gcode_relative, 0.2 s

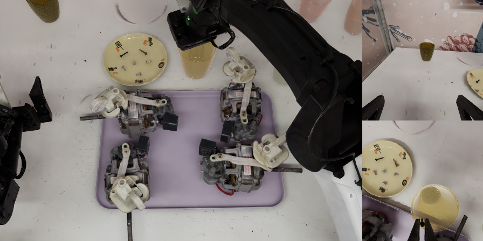R 476 -23 137, 33 16 -93, 39 -92 -1, 5. L 368 321 128, 98 13 -16, 14 -99 0, 91. Camera -2 1 728, 44 -1 -90, -1 -100 0

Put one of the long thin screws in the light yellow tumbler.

T1 G91 G1 X5.4 Y-1.1 Z-3.5 A0.0 B-0.1 C-0.9 S0.0
